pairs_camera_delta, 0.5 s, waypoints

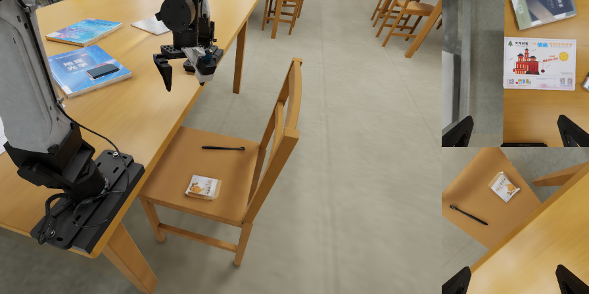R -92 -167 588, -9 78 61, -83 28 -48, 94. L -510 -145 227, -47 51 72, 26 -70 67, 95. Camera 391, 3 -69 -72

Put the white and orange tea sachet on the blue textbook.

R: position x=+60 y=+139 z=+50 rotation rx=+8.2 ry=-28.2 rz=-18.2 grip=+1
